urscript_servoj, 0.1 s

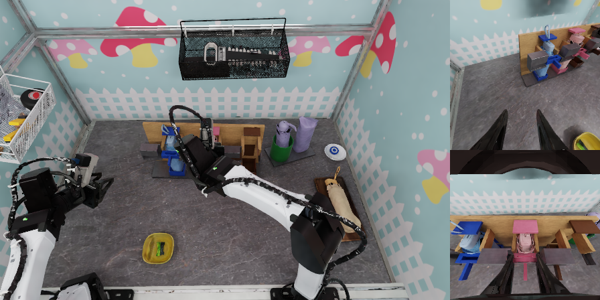R joints 49 100 85 -24 44 28, 400 -22 239, 88 -3 -46, -2 -100 2, 35. L joints 17 52 42 -25 36 23, 297 290 211, 80 -37 -47, -42 -91 0, 43. Camera -116 -70 882, 61 0 -79, -1 -100 0
servoj([0.8530, 1.7465, 1.4885, -0.4136, 0.7597, 0.4924]) # right
rq_move(162) # right
servoj([0.2935, 0.9083, 0.7284, -0.4428, 0.6318, 0.3995]) # left
rq_move(141) # left

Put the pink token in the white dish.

servoj([0.7970, 1.5925, 1.3947, -0.4498, 0.7885, 0.4533]) # right
rq_move(255) # right
rq_move(142) # left
